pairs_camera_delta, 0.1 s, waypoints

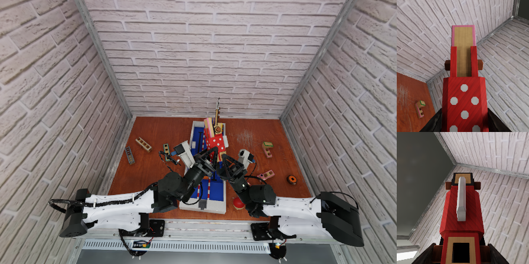R 82 91 582, -56 -83 -9, -35 13 93, 53. L 50 65 573, 57 -76 32, 35 -13 -93, 46. Camera 890, 1 -63 -78

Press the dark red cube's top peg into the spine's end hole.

R: position x=+7 y=-4 z=+0 rotation rx=-0.6 ry=-0.9 rz=+1.7 grip=-41 | L: position x=-1 y=-2 z=-8 rotation rx=-1.5 ry=+2.1 rz=+7.1 grip=-46
